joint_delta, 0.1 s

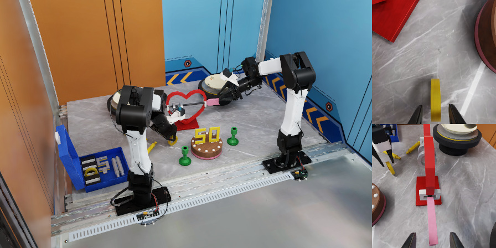R joints 1 95 63 -30 -58 -62, 357 -155 146, 23 85 -48, 97 -23 5, 37. L joints -28 88 49 -31 16 36, 263 116 47, 17 -39 -91, -92 -39 0, 30. Camera -760 404 920, 75 -26 -60, -33 -94 0

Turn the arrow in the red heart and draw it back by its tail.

R500500500500500500499 L511411462504495489499
